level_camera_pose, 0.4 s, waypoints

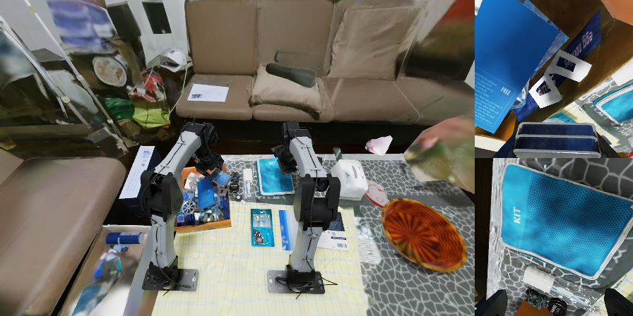R 180 683 524, -6 96 27, 29 27 -92, 84. L -116 672 466, 25 96 -11, 66 -9 75, 57. Camera 838, -2 77 64, 100 3 0
R545671381494596527529527408084 L471668367525596489566491575057

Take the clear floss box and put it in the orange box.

R570678390509594534569519430084 L450670355510599493594493534038
